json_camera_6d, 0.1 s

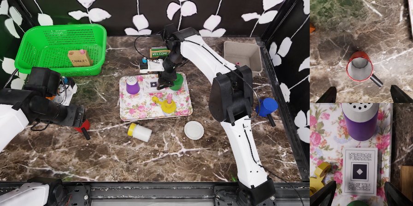R 14 -99 797, -43 46 78, -11 -88 47, 75. L -284 49 647, 4 21 98, 99 12 -7, 80. Camera 719, 1 -45 -89
{"right": {"position": [0.014, -0.099, 0.797], "rotation": [-0.899, -0.115, -0.424, -0.106, -0.879, 0.465], "gripper": 0.075}, "left": {"position": [-0.284, 0.049, 0.647], "rotation": [0.135, -0.970, 0.204, 0.990, 0.123, -0.067], "gripper": 0.080}}

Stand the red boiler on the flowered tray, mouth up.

{"right": {"position": [0.018, -0.102, 0.785], "rotation": [-0.898, -0.112, -0.425, -0.105, -0.884, 0.456], "gripper": 0.074}, "left": {"position": [-0.288, 0.057, 0.660], "rotation": [0.163, -0.957, 0.239, 0.986, 0.149, -0.077], "gripper": 0.081}}
